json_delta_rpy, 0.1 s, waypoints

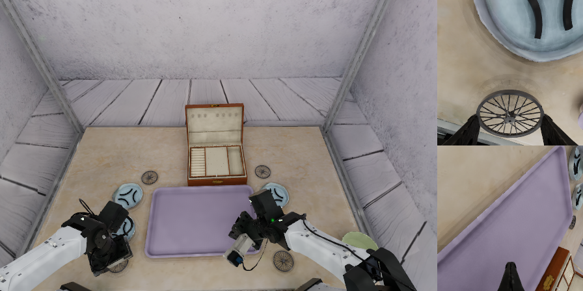R 205 -106 72, 19 62 -76, 45 64 63, 0. L 135 248 38, 1 -1 -100, 50 -87 2, 64. Camera -120 -51 869, 66 -2 -75, -1 -100 1

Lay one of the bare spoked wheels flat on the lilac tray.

{"right": {"position": {"x": -5.7, "y": -2.3, "z": -8.2}, "rotation": {"roll": 0.0, "pitch": 1.1, "yaw": 0.3}}, "left": {"position": {"x": 23.2, "y": -24.2, "z": 28.8}, "rotation": {"roll": 0.6, "pitch": 0.8, "yaw": -0.4}, "grip": 0.63}}
